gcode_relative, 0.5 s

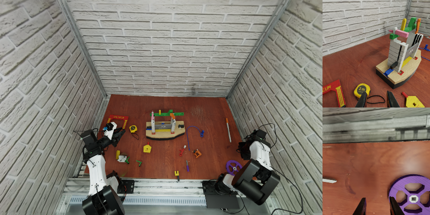R 178 -479 87, 11 -25 -96, -99 0 -11, 32. L 267 287 209, 75 -63 -22, -64 -77 0, 26. Camera -107 56 915, 62 -1 -79, 1 -100 2

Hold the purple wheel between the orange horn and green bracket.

T1 G91 G1 X-11.5 Y20.1 Z-14.0 A8.6 B4.3 C1.0 S32.0
